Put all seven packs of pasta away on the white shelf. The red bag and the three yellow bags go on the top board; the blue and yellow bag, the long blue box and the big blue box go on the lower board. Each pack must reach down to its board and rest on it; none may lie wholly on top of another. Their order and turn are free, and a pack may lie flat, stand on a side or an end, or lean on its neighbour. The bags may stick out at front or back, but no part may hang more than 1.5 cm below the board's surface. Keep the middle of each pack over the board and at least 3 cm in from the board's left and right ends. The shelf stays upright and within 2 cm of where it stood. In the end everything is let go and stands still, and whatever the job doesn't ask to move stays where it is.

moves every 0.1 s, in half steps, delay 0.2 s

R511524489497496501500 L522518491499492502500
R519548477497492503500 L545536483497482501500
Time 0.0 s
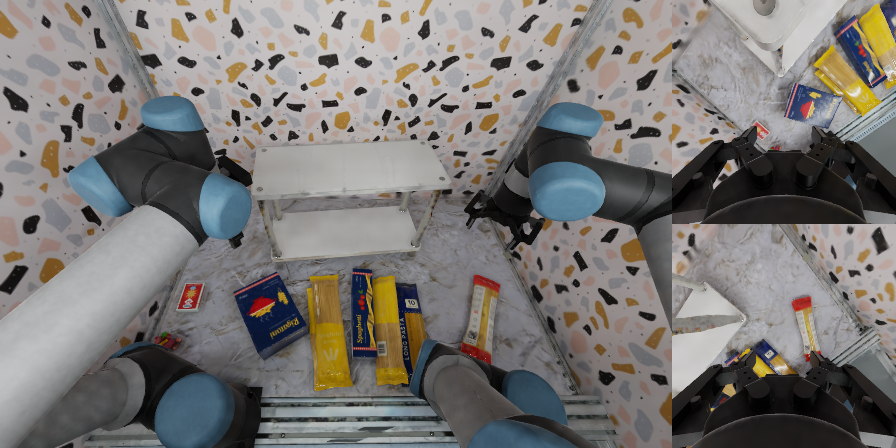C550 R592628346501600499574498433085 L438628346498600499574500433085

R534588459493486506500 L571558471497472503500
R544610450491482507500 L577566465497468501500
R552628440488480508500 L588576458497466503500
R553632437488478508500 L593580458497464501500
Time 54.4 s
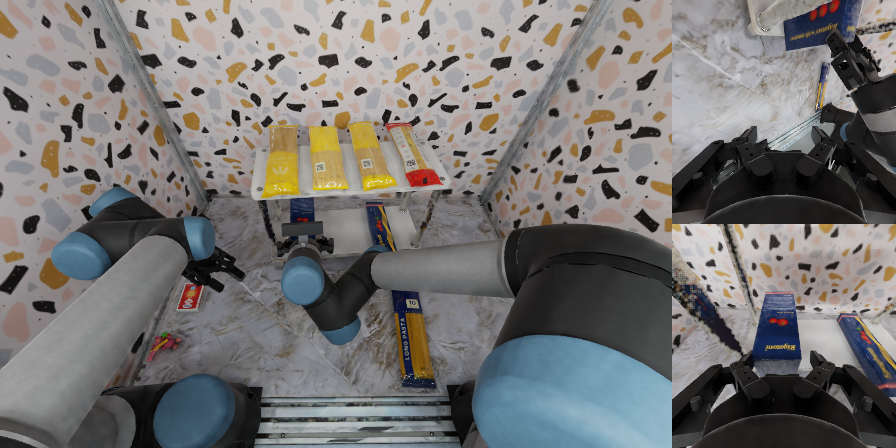C550 R482655361493562578600500509085 L441652327565573479575433498085

R611526409459498508500
R624532431453498510500
R637534448449500511500
R637536448447500510500
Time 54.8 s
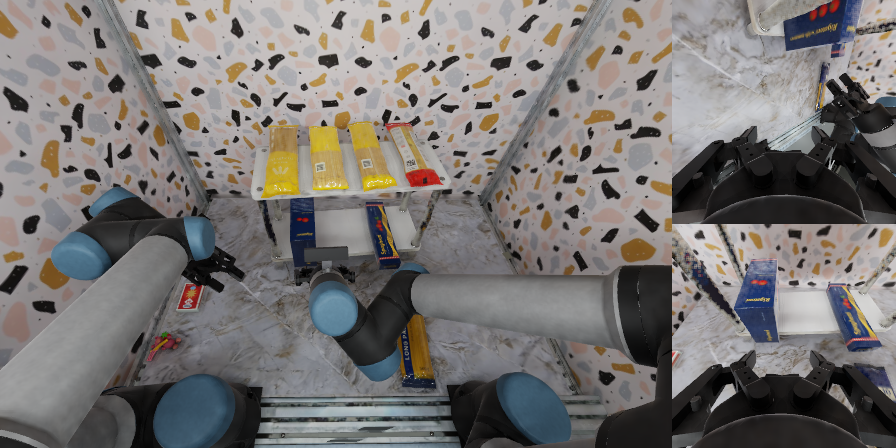C550 R500660340490578562599506509085 L441652327565573479575433498085

R636534450450500509500
R634534450450500509500
R628532454453500510500
R626530455453500510500
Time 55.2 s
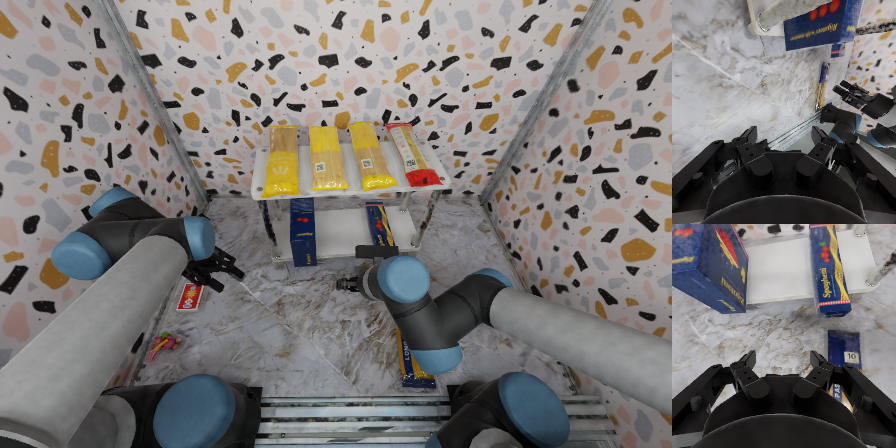C550 R525666331485593534599514505085 L441652327565573479575433498085

R623532456456500509500
R621534456455500507500
R603556457463500508500
R583574461470500506500
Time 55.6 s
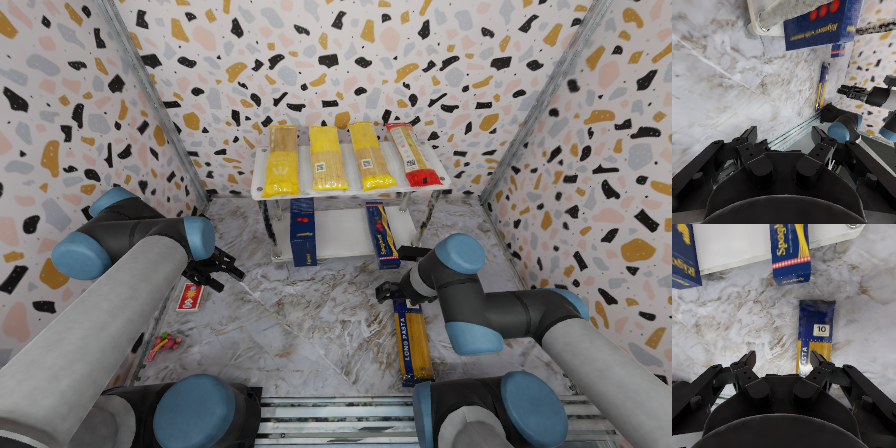C550 R548673323480598506598520500085 L441652327565573479575433498085

R547580471483500504500
R525568479491500501500
R504540489
R502516494
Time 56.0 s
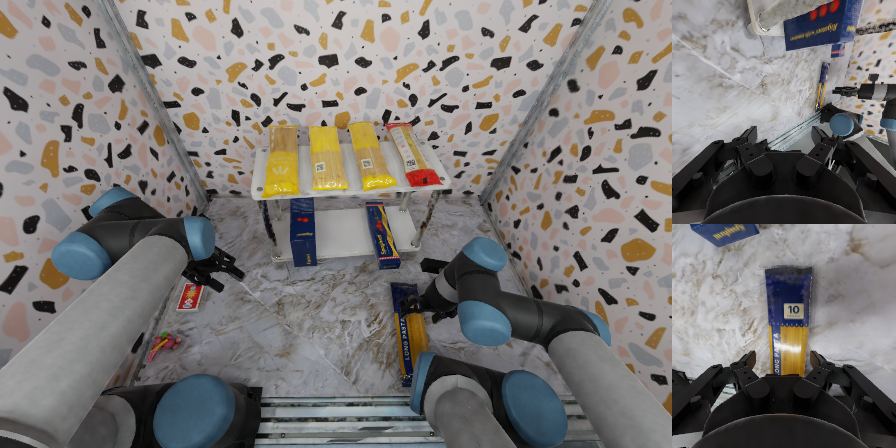C550 R558685317477597492597523497085 L441652327565573479575433498085

hold
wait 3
R500516500
R498532499500498500500
R498544499
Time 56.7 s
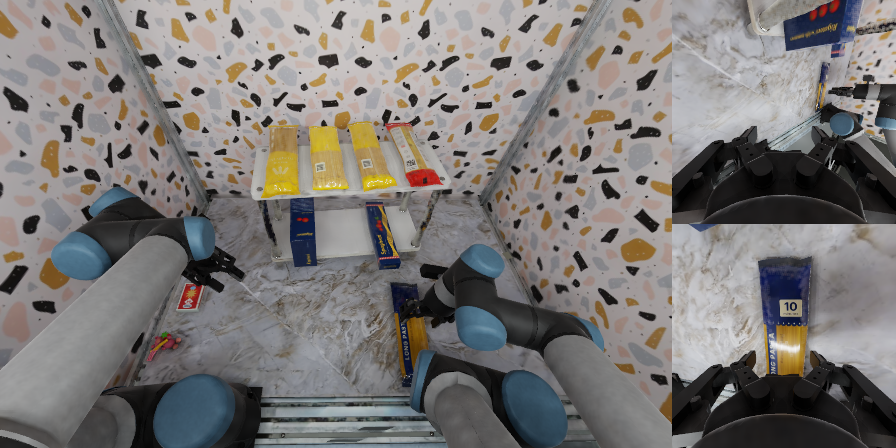C550 R559688317477597492597523497085 L441652327565573479575433498085

R498540499
R496534499
R497528497
R491518497
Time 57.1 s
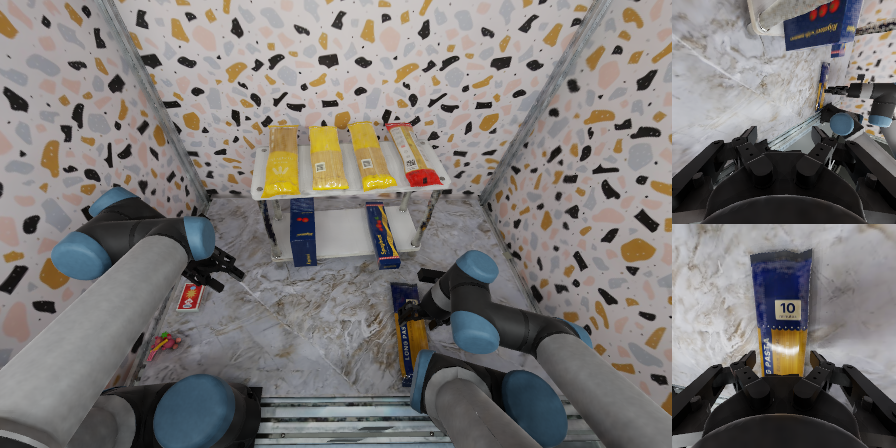C550 R559695317477597492597523497085 L441652327565573479575433498085

R484510496499498497500
R475506497499498491500
R469508497499498485500
R462510499499498478500
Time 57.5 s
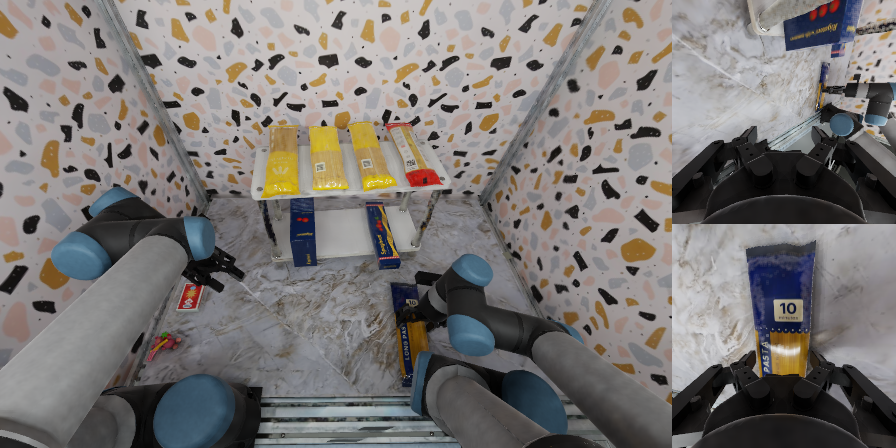C550 R557697317479597492598521497085 L441652327565573479575433498085

R458510499499498474500
R451510501498498476500
R447510499499498478500
R447506506509498486500
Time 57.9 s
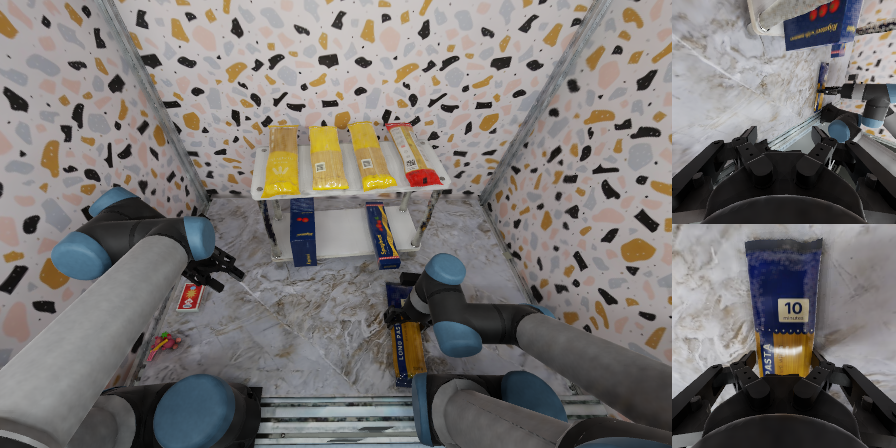C550 R551699317494599491600506497085 L441652327565573479575433498085

R450502509520498492500
R452498514527498497500
R450498513529498498500
R450498513530498499500
